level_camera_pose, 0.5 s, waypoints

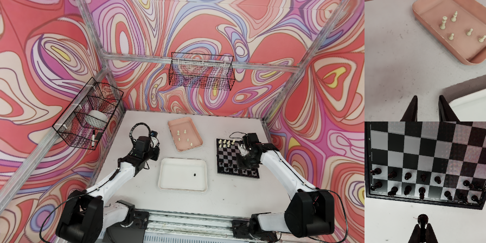R 346 765 345, 1 99 17, 100 -1 1, 8. L -133 748 440, 24 66 71, 95 0 -32, 22. Camera 882, 2 76 65, 100 -3 0
R586691336501599517600499501008 L467687360524566571595500468022

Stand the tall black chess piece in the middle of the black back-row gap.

R591694336500598518600500499004 L467687360524566571595500468023
